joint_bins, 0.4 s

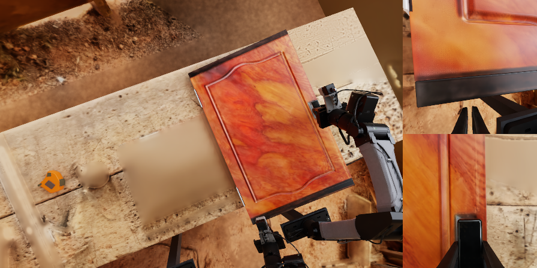R joints -22 113 92 -44 -6 -24, 452 -459 102, 43 -6 -90, 4 -100 8, 27. L joints -90 113 75 -32 -24 -91, 76 -128 34, 42 -30 -86, 1 -94 33, 7. Camera 490 54 917, 2 -7 -100, -33 -94 6

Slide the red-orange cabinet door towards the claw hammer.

128 128 128 128 128 128 0 132 130 127 134 129 132 18
